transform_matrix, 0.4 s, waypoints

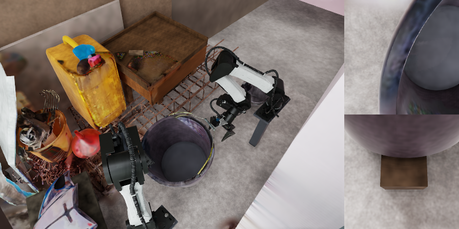R 152 -206 144, 7 63 -77, 99 -13 -1, 93. L 225 223 273, 11 -41 -90, -13 -91 40, 55. Camera -176 461 1188, 44 -44 -78, -71 -71 0
right matrix: 0.108 0.991 0.072 0.152 0.764 -0.130 0.633 -0.206 0.637 -0.013 -0.771 0.144; gripper: 0.093
left matrix: 0.985 -0.126 0.115 0.225 -0.068 -0.908 -0.414 0.223 0.156 0.400 -0.903 0.273; gripper: 0.055

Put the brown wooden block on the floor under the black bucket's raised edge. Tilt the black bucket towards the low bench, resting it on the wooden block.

right matrix: 0.108 0.991 0.073 0.152 0.764 -0.130 0.632 -0.206 0.636 -0.013 -0.771 0.144; gripper: 0.094
left matrix: 0.991 -0.131 0.038 0.207 -0.105 -0.912 -0.397 0.245 0.086 0.389 -0.917 0.325
